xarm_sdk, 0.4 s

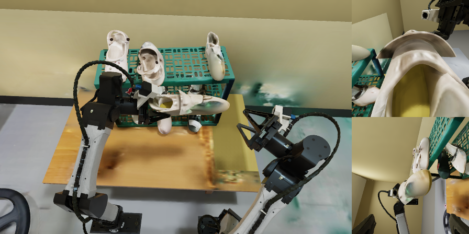R 241 -210 498, 68 73 1, 12 -10 -99, 93. L 299 26 464, 13 -97 -18, -99 -11 -9, 58. Camera -89 -14 998, 55 1 -83, 4 -100 2
right.set_servo_cartesian([240.6, -210.4, 497.7, -89.5, -8.9, -43.2])
right.set_gripper_position(846)
left.set_servo_cartesian([298.7, 25.8, 464.4, -153.0, -78.3, -109.9])
left.set_gripper_position(526)

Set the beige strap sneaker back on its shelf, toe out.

right.set_servo_cartesian([241.4, -212.2, 500.7, -89.6, -8.3, -43.3])
right.set_gripper_position(848)
left.set_servo_cartesian([286.0, 27.8, 482.9, -131.5, -78.9, -134.0])
left.set_gripper_position(150)
